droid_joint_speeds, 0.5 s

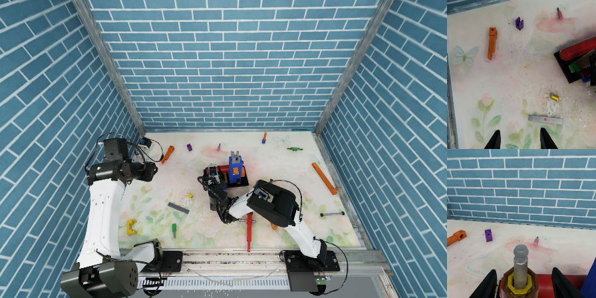R joints 63 130 64 66 55 -1, 361 91 131, 99 13 -1, 13 -99 2, 53. L joints 14 64 71 -62 16 22, 279 322 262, 60 -14 -79, -24 -97 0, 37. Camera -123 35 861, 64 0 -77, 0 -100 -1

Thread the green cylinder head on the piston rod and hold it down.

[0.06, -0.07, -0.10, 0.02, 0.05, 0.02, 0.43, 0.00, 0.00, 0.00, 0.00, 0.00, 0.00, 0.60]
